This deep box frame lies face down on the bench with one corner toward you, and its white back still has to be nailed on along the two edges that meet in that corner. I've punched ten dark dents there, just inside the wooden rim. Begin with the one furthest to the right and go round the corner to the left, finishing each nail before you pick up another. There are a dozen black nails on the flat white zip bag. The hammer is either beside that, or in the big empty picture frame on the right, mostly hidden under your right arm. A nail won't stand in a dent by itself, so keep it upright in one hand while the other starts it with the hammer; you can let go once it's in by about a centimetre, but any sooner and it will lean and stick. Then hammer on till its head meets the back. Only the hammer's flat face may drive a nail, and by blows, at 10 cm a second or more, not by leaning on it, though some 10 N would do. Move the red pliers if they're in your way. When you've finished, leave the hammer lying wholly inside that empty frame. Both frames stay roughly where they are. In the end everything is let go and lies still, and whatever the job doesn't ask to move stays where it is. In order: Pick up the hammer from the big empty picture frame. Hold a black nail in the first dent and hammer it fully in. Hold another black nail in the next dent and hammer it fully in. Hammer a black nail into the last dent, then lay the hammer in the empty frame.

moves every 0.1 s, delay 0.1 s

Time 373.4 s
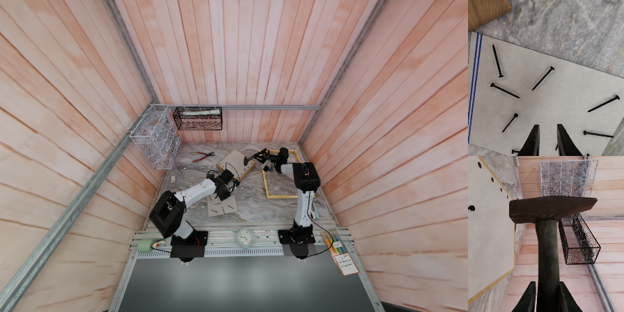C551 R542674400402499518501400503021 L491701340514597517548508413017

R499555498493499499490 L513479518508506498500
R499569498493499499490 L512481517507506499500
R499576497493499499490 L513482517507506499500
R499572495495499500490 L513482517507506499500
R499537493497499500490 L514484516506507500500
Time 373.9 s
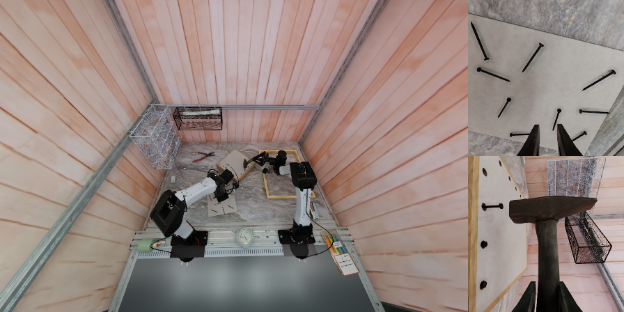C551 R542687401402500518501400507021 L486701335504600508541506409017

R499508492 L513485516506507500500
R499498493496499499490 L514486516506507500500
R500484493495499499490 L513487515506507500500
R500470492496499499490 L513488515506507500500
R499463492497499499490 L513489515506506500500
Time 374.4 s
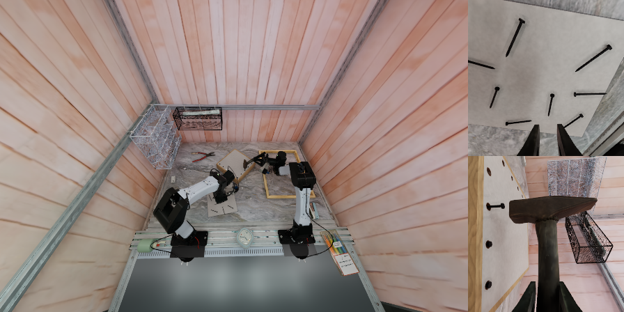C551 R542682400402500518501400505021 L483701331494600500534502406017

R499493493497499500490 L512490515505506500500
R499527495495499500490 L512491514505506500500
R499556497493499499490 L512493514505506500500
R499571497492499499490 L512495513505507500500
R499576496492499499490 L513496514505507500500
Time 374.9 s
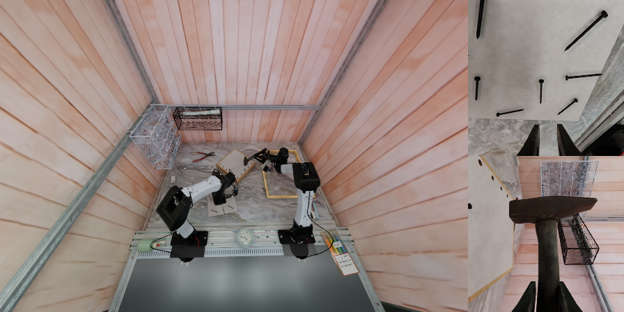C551 R542680400402499518501400503021 L479702326483598493528498404017

R499572494494499500490 L513497514504506500500
R499538493497499500490 L513500515505506499500
R500510492 L514501515506505498500
R500500492496499499490 L515502516507504497500
R500499492495499499490 L516502516507503496500
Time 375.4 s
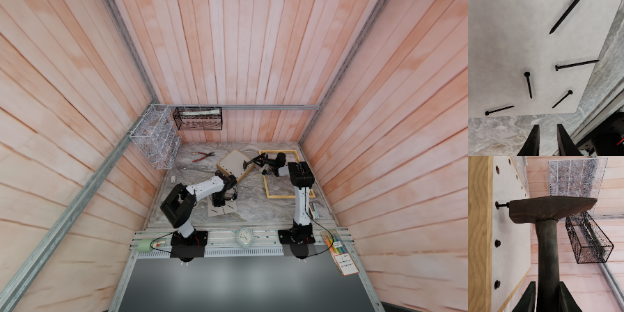C551 R542688401402499518502400504021 L477704324475596489523494403017

R500492492495499499490 L515504516507502495500
R500489493496499499490 L515505517508502494500
R500490493496499499490 L516505517508502493500
R500493493496499499490 L519505520509502492500
R500497493495499500490 L521504522510501492500
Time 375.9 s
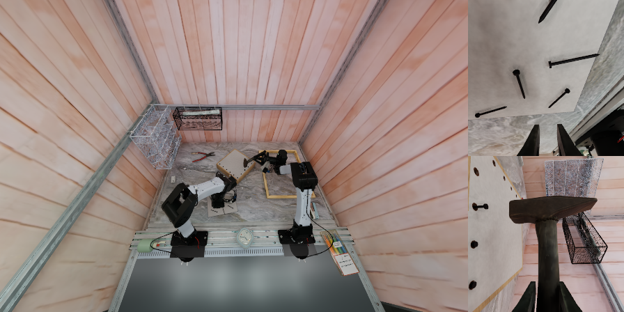C551 R542680400402500518501400504021 L475705322472595486522492403017

R500500494495499500490 L522504523510501491500
R499501494495499500490 L521504522510501491500
R500500494495499500490 L521504522510501491500
R500497495495499500490 L521503522510501492500
R499497495495499500490 L522502523510501491500
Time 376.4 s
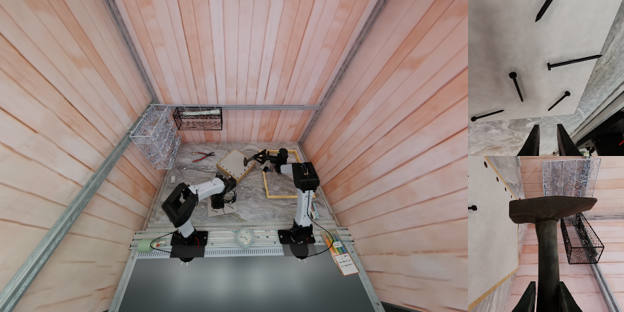C551 R542677400402500518501400504021 L475707321471595486521492403017

R499500495495499500490 L522502523510501491500
R499503495496499500490 L522502523510501491500
R499505496496499500490 L521501522510501492500
R499506496496499500490 L522501523510501492500
R499506496496498500490 L520500521509501492500
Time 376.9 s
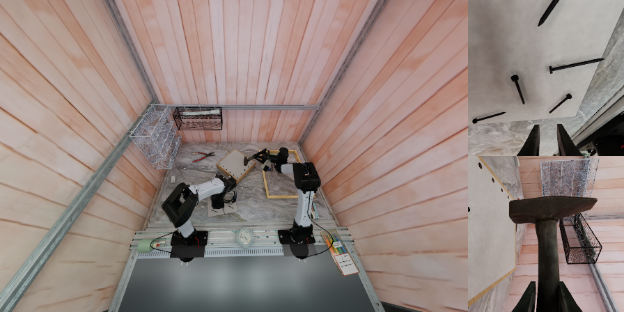C551 R542675400402500518501400505021 L476707322472595487521493402017

R499506496496498500490 L518500519508501493500
R499505496496498500490 L514499515507500494500
R500505496497499500490 L509499509504500496500
R500505497 L504499504
R500504497 L502499501
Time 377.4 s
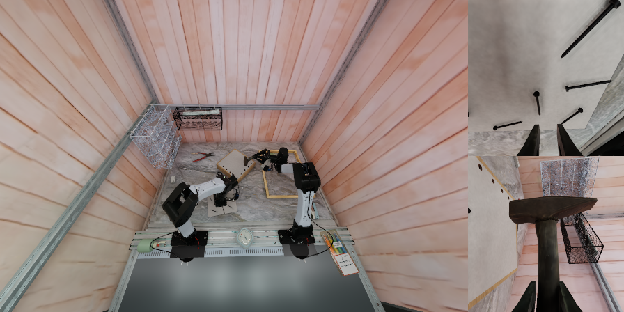C551 R542676400402500518501400507021 L480708327478598495520499402017

R499503497
R500502498
R500502498
hold
hold
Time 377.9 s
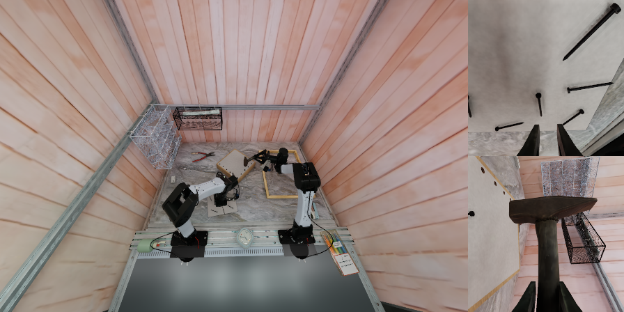C551 R542677399402501518501400509021 L480708327479598495520499402017

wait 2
R499514499
R499529499500499500490
R499541500
R499554501
R499562501
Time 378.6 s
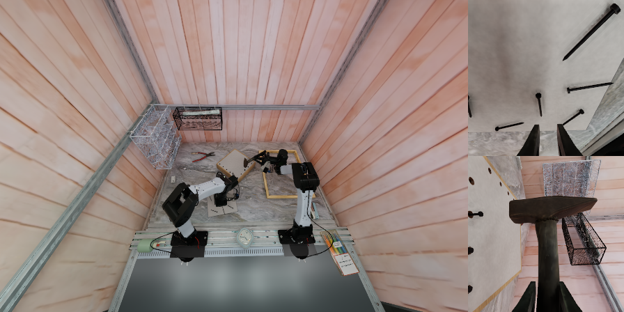C551 R542683399401500517501400507021 L480708327479598495520499402017

R499560500
R500527500
R500505500
R500494500497500498490
R500480500497500498490
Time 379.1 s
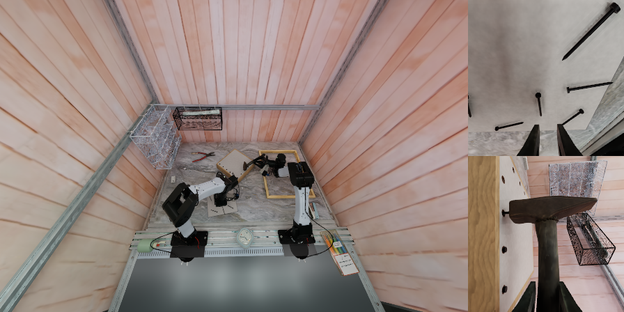C551 R542689399401499516502400507021 L480708327479598495520499402017

R500466500
R501456500
R500484500
R500516502
R500543503
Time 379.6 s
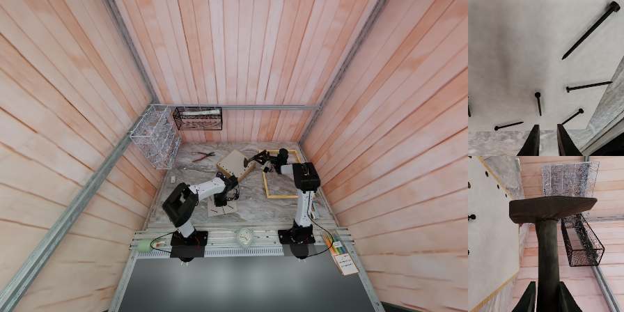C551 R542677398401500516501400506021 L480708327478597495520499402017

R500558504
R500564503
R500561502
R501525501
R501504501
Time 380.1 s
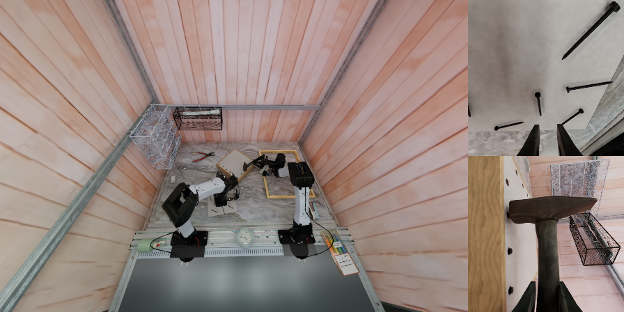C551 R542690398401500515501400508021 L480708327478598495520499402017

R501493501497502499490
R501479501497502499490
R502465502
R502455503
R501482504
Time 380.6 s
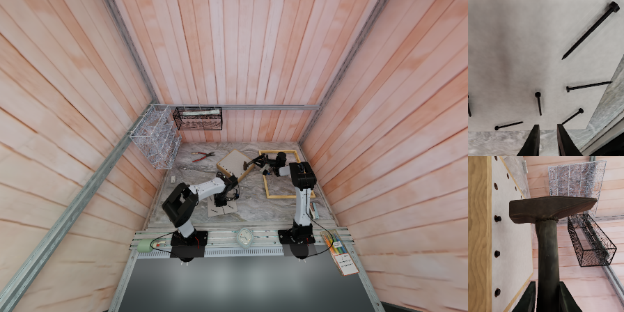C551 R542684398401500515501400509021 L480707327479598495520499402017

R501515505
R501543506
R501557506
R501564505
R501560505
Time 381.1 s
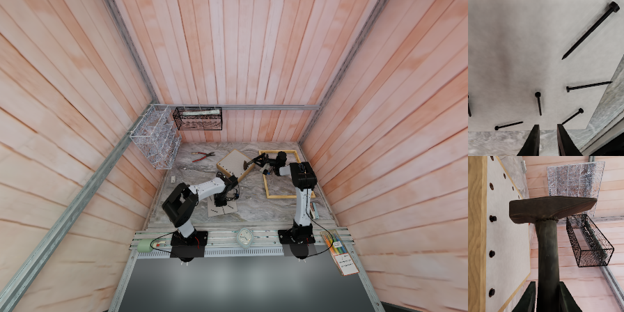C551 R542690398401501515501401511021 L480707327479598495520499402017

R501526504
R502504504
R502493504498503499490
R502479503497503499490
R502465503498503499490
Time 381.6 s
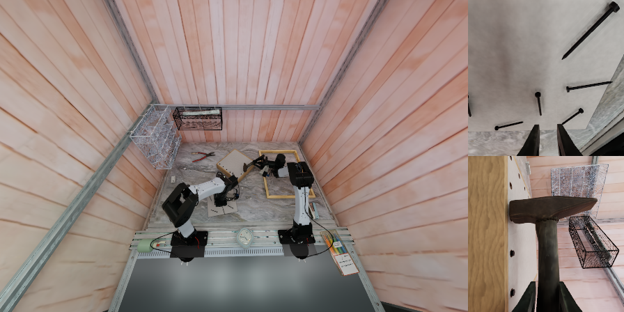C551 R541690397401500514501400508021 L480707327479598495520499402017

R502456504
R502483505
R502516506
R501545507497503499490
R501559507497502499490
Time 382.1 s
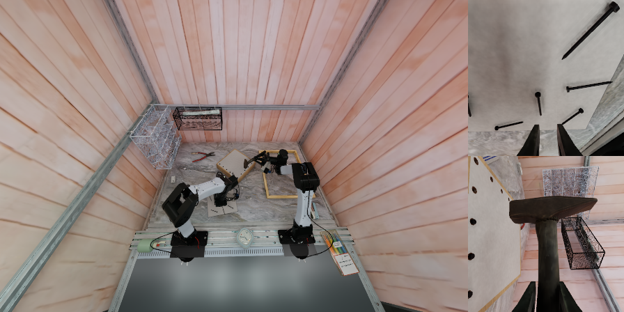C551 R542681397401500514501400506021 L480707327479598495520499402017

R502565507498503499490
R502561506
R502525506502503500490 L498505503
R502507506500503499490 L497510506
R502497506497504499490 L496514508
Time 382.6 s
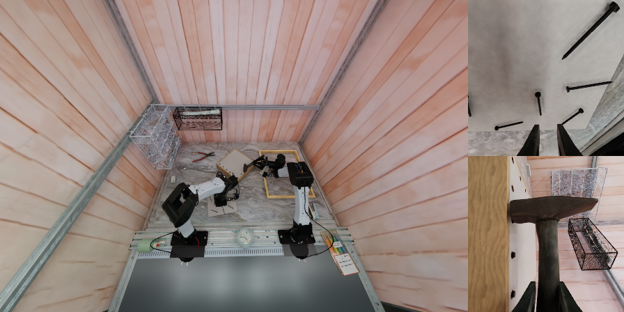C551 R541691397401499512502400506021 L480707327479598495520499402017

R502495506497504499490 L496515506
R502487506497504499490 L495518504
R502481506499504499490 L495519500
R502478505500504499490 L495519499498500502500
R502480505500503499490 L495518499498500502500
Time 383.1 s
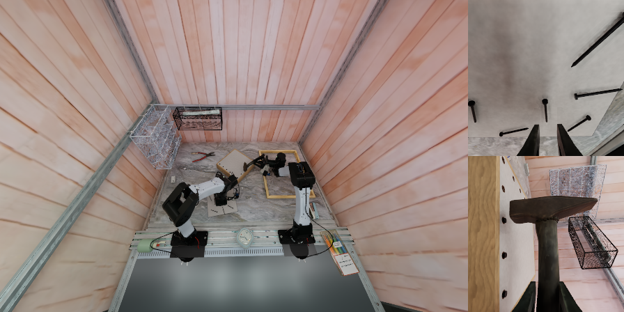C551 R541686397401500513501400508021 L481710329481598497519500402017

R502486505499503499490 L495516500
R502492505498503499490 L495516500498500502500
R502493505499503500490 L495515499498500502500
R502491505500503500490 L494515498497499502500
R502488505 L494515498497499503500
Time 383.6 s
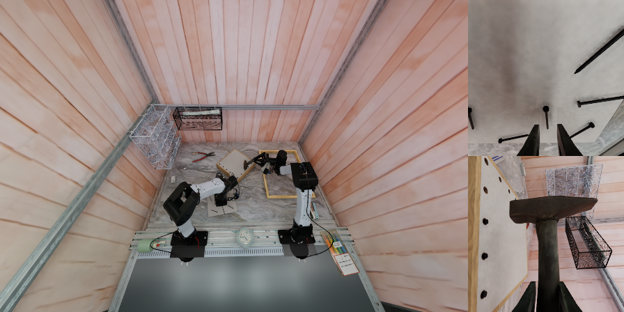C551 R542682397401501513501400509021 L481711329481598497519501402017

R502486505 L494515498497499503500
R502489505 L494514498498499503500
R502493505 L494512498498499502500
R502497506499503500490 L494511498498499502500
R502497506499503500490 L494511498498499502500
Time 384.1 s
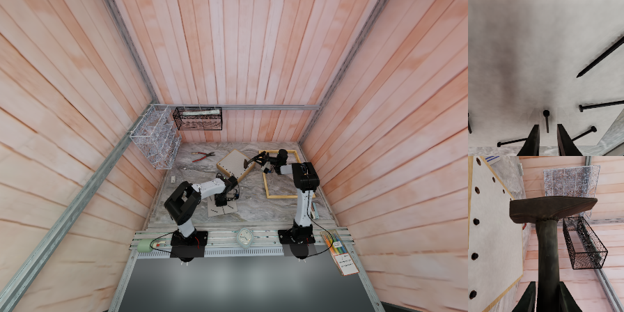C551 R542679397401500513501400508021 L481712329480598497519501402017

R502497506499503500490 L494511498498499502500
R502497506499503500490 L495509498498500502500
R501497505 L497506499
R501497504 L499503500
R501496503 L499503500
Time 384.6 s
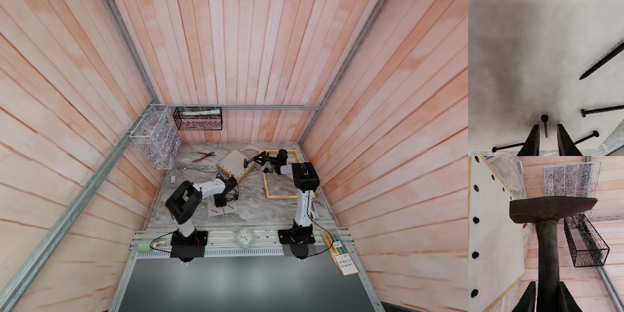C551 R542680398401501515501400510021 L480714329479598496520500402017

R501496502 L499503500
R500497501 L499503500
R500497501 L499503500
R500498501 L499503500
R501498501 L499503500
L499503500
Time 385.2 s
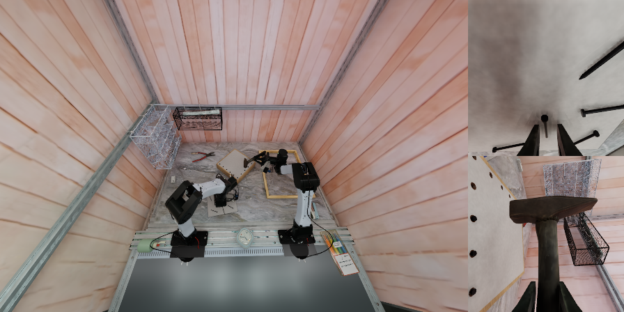C551 R542679398401501516501400509021 L480714329479598496519500402017

L499503500
L499503500
L499503500
L499503500
L499503500499499501483
L499503500499499501483
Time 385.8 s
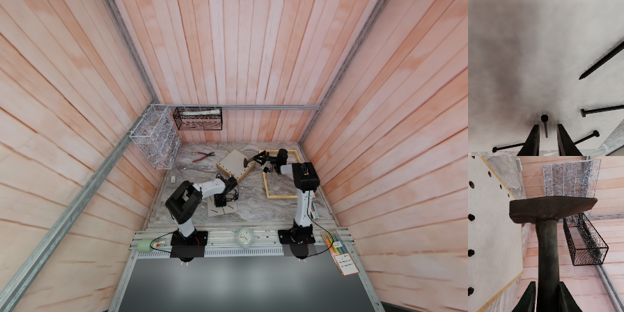C551 R542679398401501516501400509021 L480714329479598495519499402007

L499503501500500500494
L499503501
L499503501
L499503501
R496491500500498500490 L500491500
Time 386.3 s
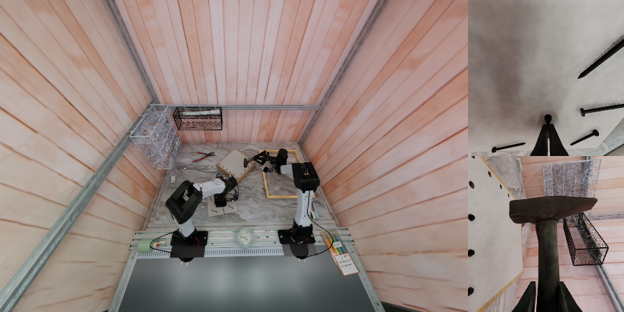C551 R542679398401501516501400509021 L480714328479598495519499402001

R492482501500496501490 L500479500
R490476502499494501490 L501470500505496494499
R488474500499493501490 L502462500509493487499
R489483496498493500490 L506456503514491481499
R492493494496495500490 L508457503515489479499
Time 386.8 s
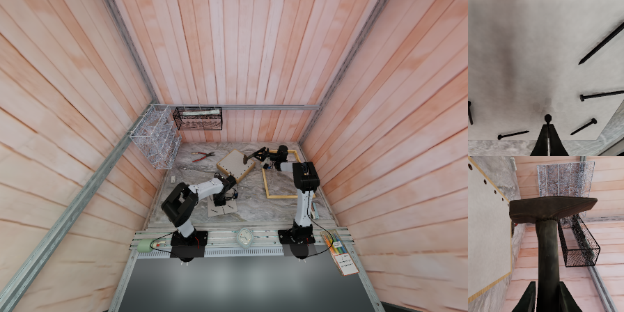C551 R540670401401499513502400505021 L479707330486599501522505403001

R495501494496496499490 L514463507514489477499
R496504495496497499490 L518468510514489477499
R497504496497497500490 L521471514514488475499
R497502496 L523471517515488474499
R497501496 L526471521516488473499
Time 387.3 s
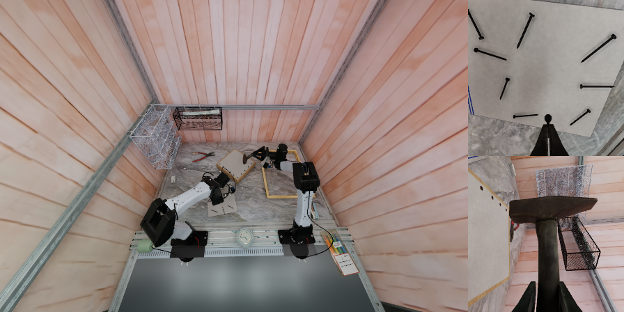C551 R539671400401499511502400509021 L481698332507598517537513408001

R497501497 L528470524517488473499
R498501498 L530469526518489472499
L530467527519489471499
L531465528520489470499
R501502501 L532462530521489470499
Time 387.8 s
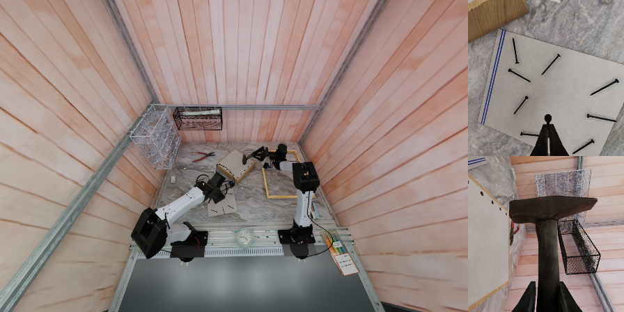C551 R538670399400499509502400509021 L486695339525590535553517417001

R501503501 L532459531521489469499
R501503501 L532457532522489469499
R501503501 L533455532522489468499
R501503501 L533453532523490468499
R501503502 L532451534524489468499
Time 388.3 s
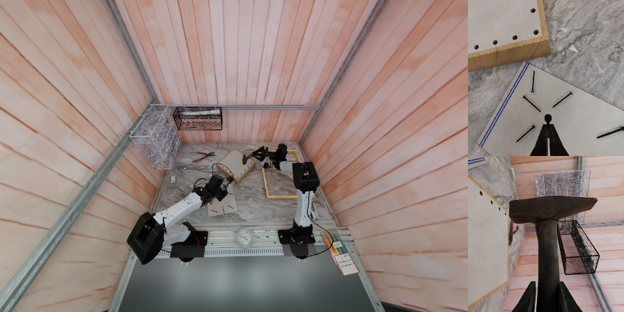C551 R538670399400499509502400508021 L492692347539575553568515429001

R501503501 L533449533525489468499
R501503501 L533449534526489468499
R500503501 L532450534525489468499
R500503501 L531450534526489467499
R500503501 L530446533527489466499
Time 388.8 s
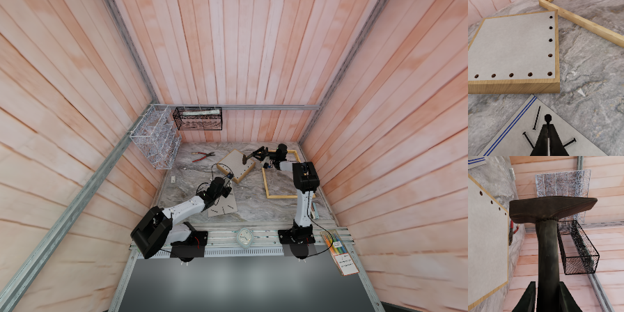C551 R538670399400499509502400508021 L500690356546554571580509441001

R500503501 L530444532523492471499
R500503501 L529441531519495477499
R500503501 L529440531516498481499
R500503501 L532440531515499484499
R500503501 L531446529513500486499
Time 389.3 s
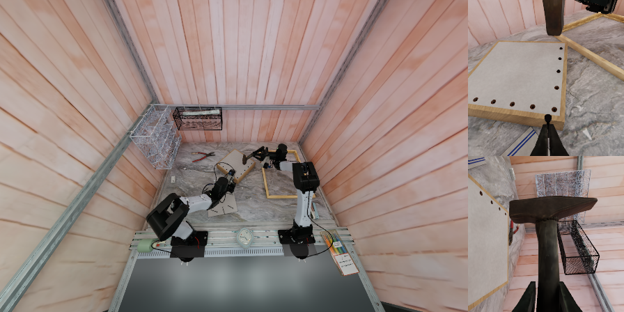C551 R538670399400499509502400508021 L507686366546539580585504448001

R500503500 L529453527511501488499
R500502500 L529456526510501489499
L529458526509501489499
L527464523509502489499
L524471520509502490499
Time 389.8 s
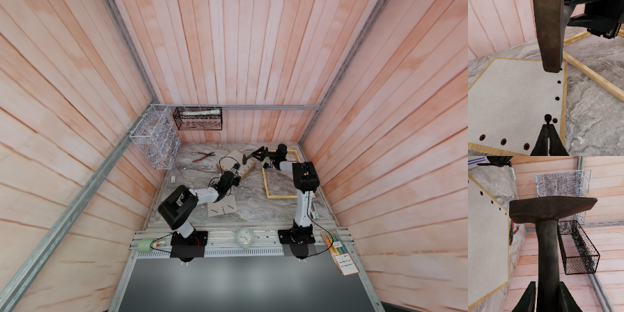C551 R538670399400499509502400508021 L515684375547536581586504449001

L519475513508502490499
L515473509509502490499
L514468508510501489499
L513468507511501488499
L512474506510501489499
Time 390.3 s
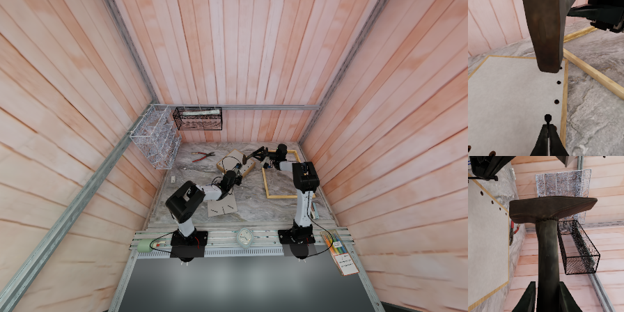C551 R538670399400499509502400509021 L517689377546537580586504449001

L512477505509502490499
L511478503508502490499
L510475503508502490499
L510474503508502490499
L510475503509501490499
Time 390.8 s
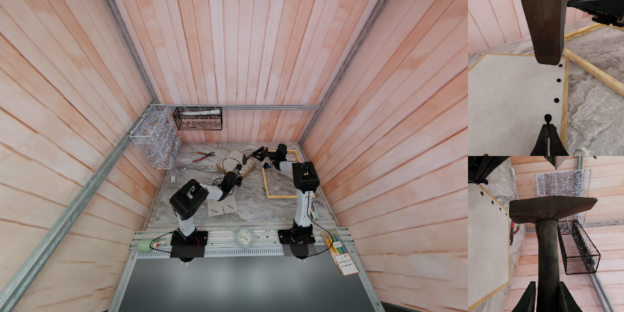C551 R538670399400499509502400509021 L517692377547536581586504449001

L510477503508501490499
L510479503508502491499
L510475503508502491499
L511471503508502491499
L510469504508502491499
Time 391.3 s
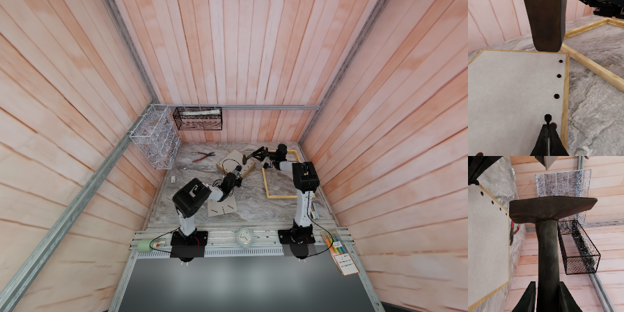C551 R538670399400499509502400509021 L517695377547536581586503449001

L510469503508502491499
L510470503508501491499
L510470503508501491499
L509472503507502492499
L507477503506501493499
